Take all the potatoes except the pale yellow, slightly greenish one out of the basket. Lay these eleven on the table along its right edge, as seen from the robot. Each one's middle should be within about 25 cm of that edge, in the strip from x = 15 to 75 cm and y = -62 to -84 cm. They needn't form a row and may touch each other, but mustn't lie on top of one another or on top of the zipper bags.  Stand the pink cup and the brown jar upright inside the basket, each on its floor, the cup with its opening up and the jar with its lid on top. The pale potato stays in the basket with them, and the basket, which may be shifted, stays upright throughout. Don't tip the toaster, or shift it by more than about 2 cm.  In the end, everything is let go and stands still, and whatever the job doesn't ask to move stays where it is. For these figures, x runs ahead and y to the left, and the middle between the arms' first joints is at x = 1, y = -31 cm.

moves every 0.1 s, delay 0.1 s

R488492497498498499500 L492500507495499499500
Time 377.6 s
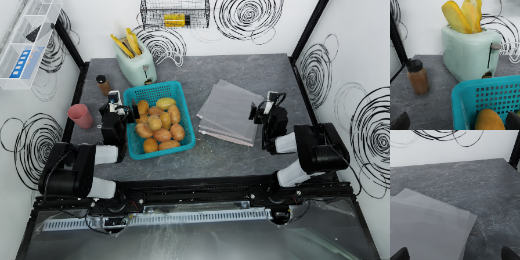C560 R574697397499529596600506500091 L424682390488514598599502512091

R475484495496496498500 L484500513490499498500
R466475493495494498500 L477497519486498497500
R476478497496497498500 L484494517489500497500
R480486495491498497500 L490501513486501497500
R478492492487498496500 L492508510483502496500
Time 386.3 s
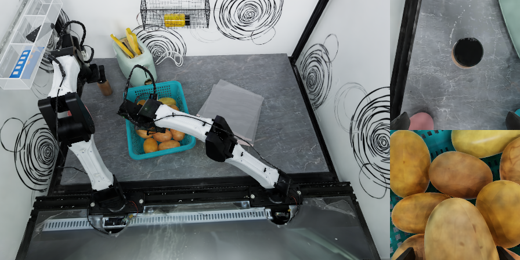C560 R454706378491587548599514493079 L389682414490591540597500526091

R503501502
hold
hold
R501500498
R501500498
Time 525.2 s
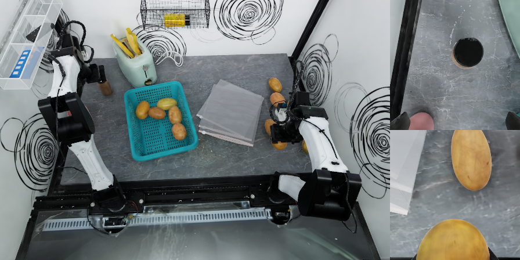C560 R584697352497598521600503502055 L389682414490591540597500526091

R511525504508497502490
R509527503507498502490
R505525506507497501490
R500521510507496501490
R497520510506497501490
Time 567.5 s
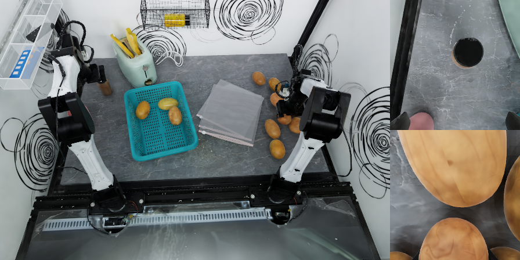C560 R601714392498600510600501506054 L389682414490591540597500526091

hold
R501499501501500499522
R501499501501500499522
R500500500501500499519
R500500500
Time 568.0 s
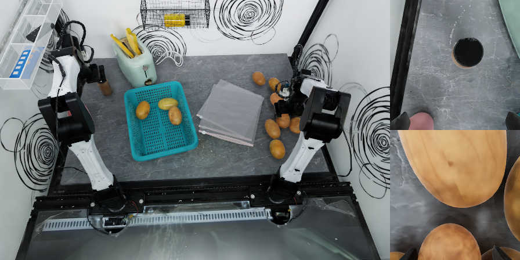C560 R601714392498599510600501506074 L389682414490591540597500526091

hold
R500500498
R499476496
R499451495
R494429496
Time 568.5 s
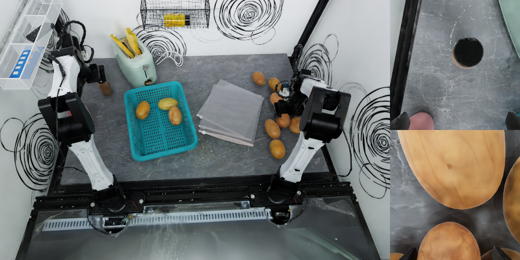C560 R601712391498600508600502506074 L389682414490591540597500526091

R489415497504499499500
R477425491
R465443485500499501500
R456465484
R454476486498500501500
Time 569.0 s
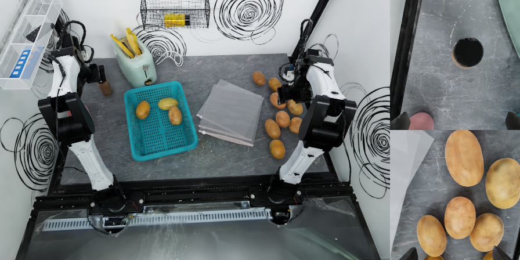C560 R593687392498599515600500509074 L389682414490591540597500526091

R458480491501501500500
R460484494503502499500
R460487494504503499500
R459492494503503499500
R470494496503504499500
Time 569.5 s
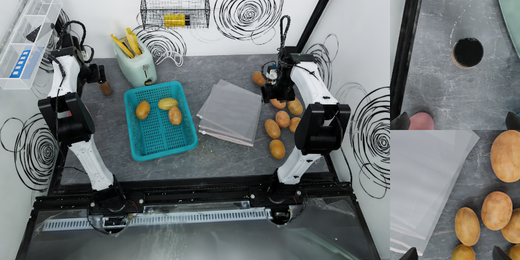C560 R574684389496599515599502512075 L389682414490591540597500526091

R471494497504504499500
R469494498505504499500
R463493500506503498500
R469492501506502499500
R470492502507503499500
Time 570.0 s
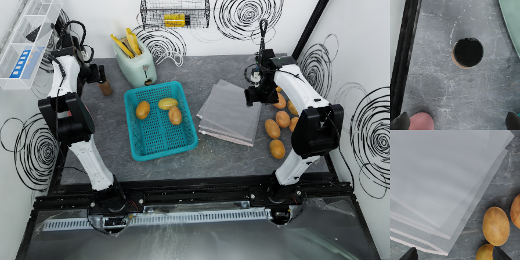C560 R558684386496599516599502514075 L389682414490591540597500526091

R469492502507504499500
R463492502507503498500
R469492502506503499500
R470492505507503499500
R468493508507504499500
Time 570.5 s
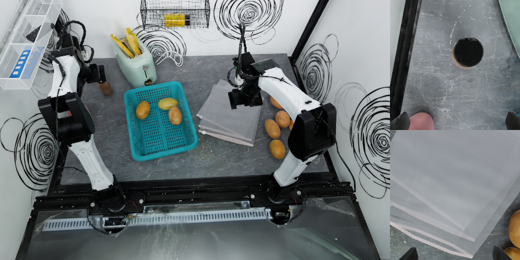C560 R545684384496598519599501515075 L389682414490591540597500526091

R461493510508503499500
R466494510507503499500
R468495510507503499500
R467495510507504499500
R461495511508503499500
